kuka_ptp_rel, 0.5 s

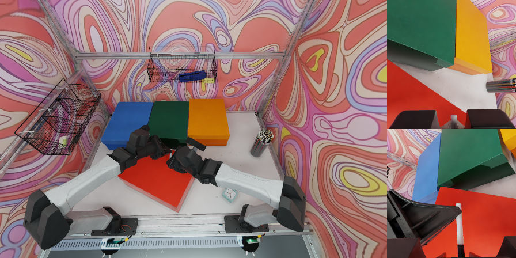R joints 60 78 59 -16 17 68, 217 44 204, 66 53 -54, 0 -71 -70, 32. L joints -33 73 55 -17 7 -54, 284 54 197, 62 -54 -57, 2 -71 70, 7. Camera -123 -52 866, 64 -2 -77, -2 -100 0

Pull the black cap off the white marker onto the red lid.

R: PTP_REL {A1 0.05, A2 0.01, A3 0.01, A4 0.02, A5 0.05, A6 0.03}
L: PTP_REL {A1 -0.11, A2 0.01, A3 0.04, A4 -0.01, A5 -0.07, A6 -0.06}
L: GRIP(0.0)
